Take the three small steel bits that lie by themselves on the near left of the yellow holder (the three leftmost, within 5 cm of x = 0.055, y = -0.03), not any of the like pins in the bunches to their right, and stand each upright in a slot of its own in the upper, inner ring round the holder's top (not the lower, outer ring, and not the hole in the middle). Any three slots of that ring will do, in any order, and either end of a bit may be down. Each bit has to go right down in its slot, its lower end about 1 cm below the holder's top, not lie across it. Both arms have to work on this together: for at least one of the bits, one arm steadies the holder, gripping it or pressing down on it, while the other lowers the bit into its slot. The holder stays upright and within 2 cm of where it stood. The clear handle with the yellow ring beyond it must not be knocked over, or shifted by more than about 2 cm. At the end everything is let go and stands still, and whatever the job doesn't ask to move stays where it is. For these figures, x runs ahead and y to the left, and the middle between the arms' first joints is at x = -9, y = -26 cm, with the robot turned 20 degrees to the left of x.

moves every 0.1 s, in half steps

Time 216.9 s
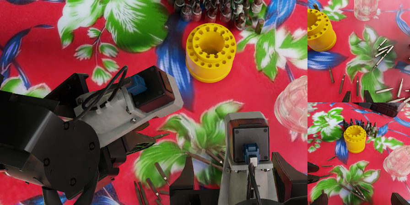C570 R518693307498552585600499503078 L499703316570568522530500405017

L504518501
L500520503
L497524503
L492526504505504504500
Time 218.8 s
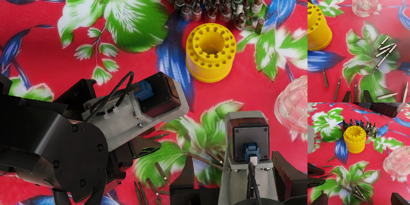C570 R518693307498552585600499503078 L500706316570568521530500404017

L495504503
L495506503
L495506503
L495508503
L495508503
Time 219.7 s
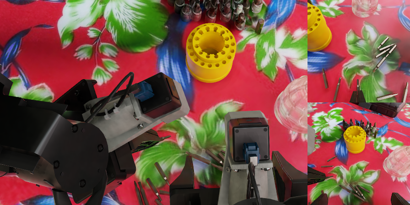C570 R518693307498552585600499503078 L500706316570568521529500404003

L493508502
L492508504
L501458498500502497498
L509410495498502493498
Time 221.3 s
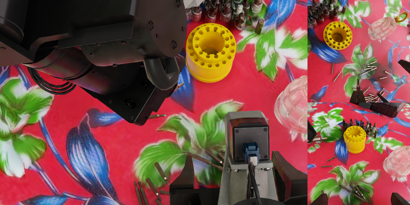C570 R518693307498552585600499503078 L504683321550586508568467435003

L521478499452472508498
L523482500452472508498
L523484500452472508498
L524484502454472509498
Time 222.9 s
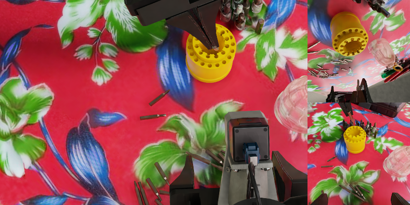C570 R518693307498552585600499503078 L514683331536584460593472524003

L519480495454470509498
L518480494453470511498
L515480494453470511498
L513480493453468511498
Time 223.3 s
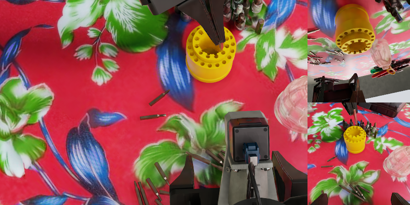C570 R518693307498552585600499503078 L515683332538576448588487546003

L510490498466474511498
L504504498477482510498
L499514502487488510498
L498512499491492508498
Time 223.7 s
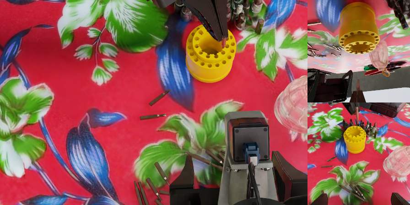C570 R518693307498552585600499503078 L516683333540573445584495554003

L496516499494494508498
L494520501494494508498
L492524501495494509498
L490524502497494510498
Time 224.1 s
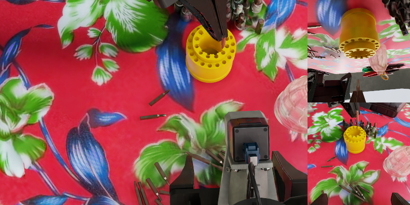C570 R518693307498552585600499503078 L515685334540573445582497556003

L490524502497494510498
L492524504497494510498
L492520501498496509498
L493514499498498506498
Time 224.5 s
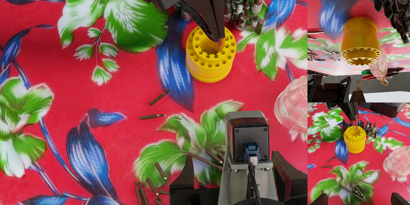C570 R518693307498552585600499503078 L515687334539574446582499558003

L494510498498498506498
L494510498498498506498
L494510498498498506498
L495510496
L495510496496498505498
L495508496
L495508496
L495508496
L495508496
L495508496
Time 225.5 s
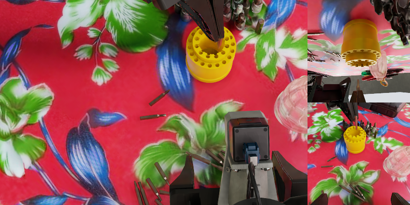C570 R518693307498552585600499503078 L515687335539575446581500558003

L495508496
L497506497
hold
hold
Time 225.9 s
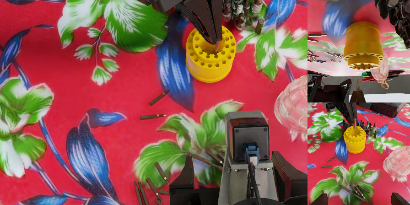C570 R518693307498552585600499503078 L514688334538575445581502559003

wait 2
L498504499
L501508498
L501512498
L503512500
L501508498
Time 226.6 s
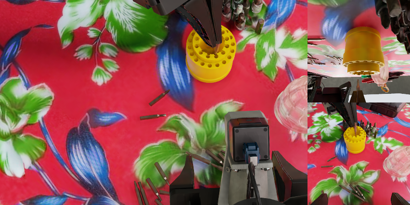C570 R518693307498552585600499503078 L514690334538575445581502559003

hold
hold
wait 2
L501502498
hold
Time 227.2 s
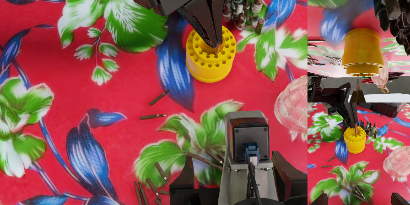C570 R518693307498552585600499503078 L515691335538575445581502559003

hold
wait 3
L500506497
L500510497
L500508497
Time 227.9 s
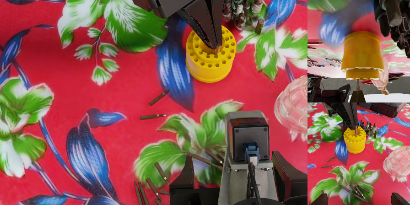C570 R518693307498552585600499503078 L515692335538575446581502559003

L500504497
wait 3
L501502498
L501506498
L500508497
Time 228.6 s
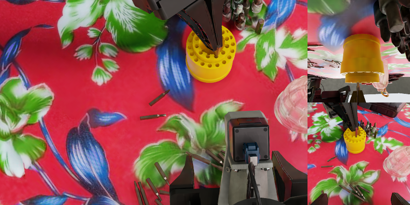C570 R518693307498552585600499503078 L515693335538575445581502559003

L500510497
L500506497
L500504497
L500502497500500500514
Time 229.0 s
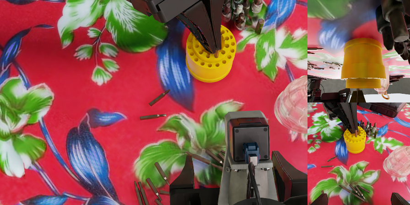C570 R518693307498552585600499503078 L515694334538575445581502559004

L501500498500500500514
L500500497500502500510
hold
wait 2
L500462516502504494500
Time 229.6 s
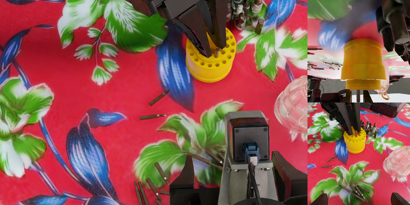C570 R518693307498552585600499503078 L515694334538575445581502559015

L502424532506506489500
L511426534521516481500
L522442530535526469500
L509464515541534471500
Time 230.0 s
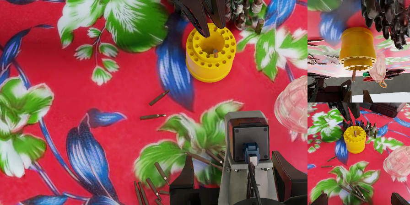C570 R518693307498552585600499503078 L514688337538575446584497554015

L501472511546536475500
L498474506550540476500
L496476502550540476500
L490480500550540479500
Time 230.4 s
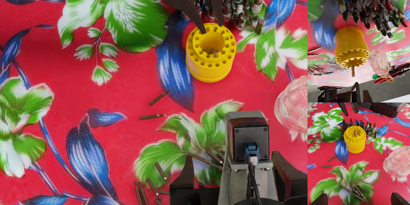C570 R518693307498552585600499503078 L514686337537581454591479536015

L484488497549538481500
L483492496549538481500
L483492496549538481500
L481490498551538482500
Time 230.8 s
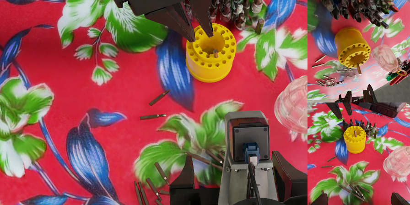C570 R518693307498552585600499503078 L511686335537586464593466513015

L480490496549538483500
L480490496549538483500
L480492496551538482500
L480492496551538482500
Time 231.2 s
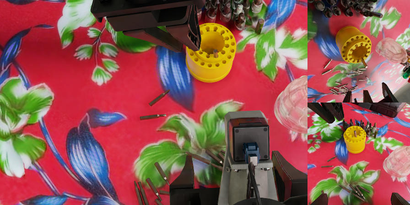C570 R518693307498552585600499503078 L508685332538589474590458488015

L477492497551536482500
L478490498551536482500
L478490498549536483500
L480490499549536483500
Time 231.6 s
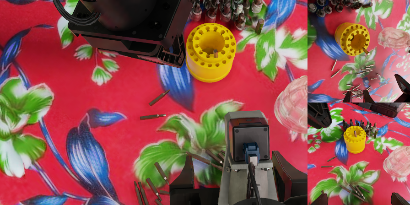C570 R518693307498552585600499503078 L504685329541589483583455466015

L480492499551536482500
L480492499551536482500
L482492501551534482500
L483494502551534482500
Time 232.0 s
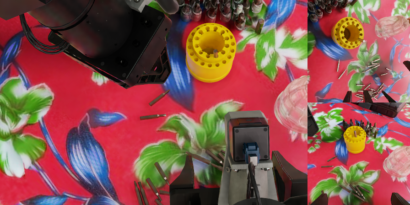C570 R518693307498552585600499503078 L501686325548587493568458440015

L482496503551532482500
L483500505549532483500
L485502506551532482500
L488506506551532482500
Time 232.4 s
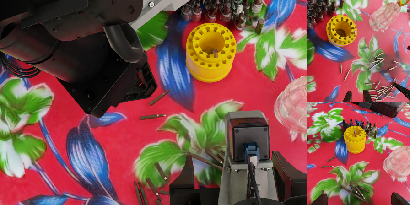C570 R518693307498552585600499503078 L498687323554584500554465423015

L488508506551532482500
L490512510549532483500
L490516510549532483500
L492520509551532482500
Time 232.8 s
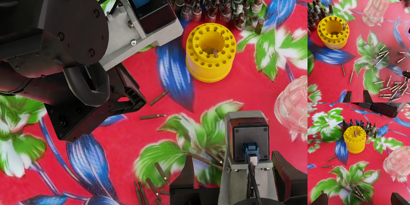C570 R518693307498552585600499503078 L496692321563577506533479408015

L495522509551532482500
L496526512551532485500
L496526515550528486500
L499516514540522489500
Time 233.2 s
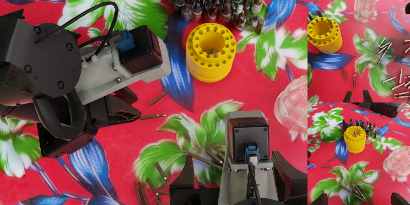C570 R518693307498552585600499503078 L495698321571570509516496401015

L503512513526512493500
L507508511514504496500
L508508509508500496500
L505514509506498499500
